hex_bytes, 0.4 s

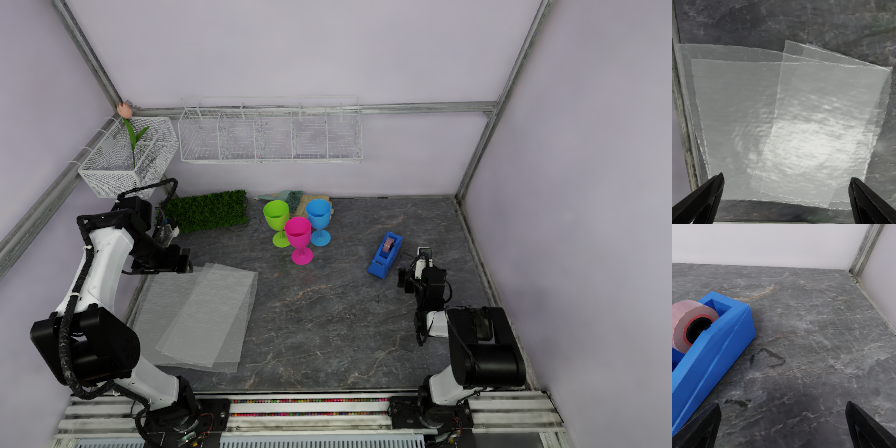R 258 820 497, 9 41 91, 100 -7 -7, 91. L -447 706 424, 2 99 17, 100 -2 1, 90. Camera 887, 0 77 64, 100 0 0

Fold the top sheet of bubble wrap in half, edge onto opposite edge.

8008008008008008000007F08098067F87F081100D
